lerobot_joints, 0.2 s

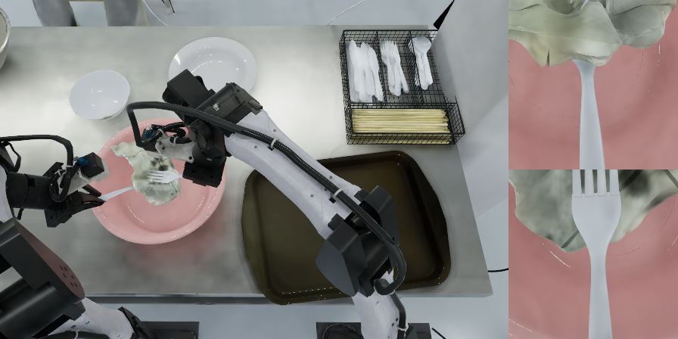R joints 45 120 119 -74 -10 -34, 305 118 167, 6 31 -95, 99 -17 0, 11. L joints 38 98 77 -81 34 108, 265 320 136, 22 -54 -81, -92 -40 1, 13. Camera -15 4 846, 44 1 -90, 1 -100 -1
{"right_j1.pos": 45.0, "right_j2.pos": 120.3, "right_j3.pos": 119.2, "right_j4.pos": -73.9, "right_j5.pos": -10.0, "right_j6.pos": -33.6, "right_grip.pos": 12, "left_j1.pos": 38.5, "left_j2.pos": 97.6, "left_j3.pos": 76.6, "left_j4.pos": -80.7, "left_j5.pos": 34.5, "left_j6.pos": 108.5, "left_grip.pos": 14}

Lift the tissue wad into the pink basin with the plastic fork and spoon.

{"right_j1.pos": 45.0, "right_j2.pos": 120.5, "right_j3.pos": 118.7, "right_j4.pos": -73.8, "right_j5.pos": -10.6, "right_j6.pos": -33.9, "right_grip.pos": 0, "left_j1.pos": 38.4, "left_j2.pos": 97.5, "left_j3.pos": 75.7, "left_j4.pos": -80.4, "left_j5.pos": 35.0, "left_j6.pos": 108.4, "left_grip.pos": 0}
